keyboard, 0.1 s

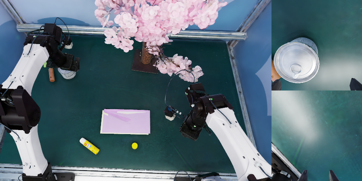R 217 732 153, -6 99 -12, 55 13 82, 31. L -306 744 459, 4 98 21, 99 0 -16, 94. Camera 843, 2 91 41, 100 -2 0

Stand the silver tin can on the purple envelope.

R> x1 L> a4 f1 w4 q1
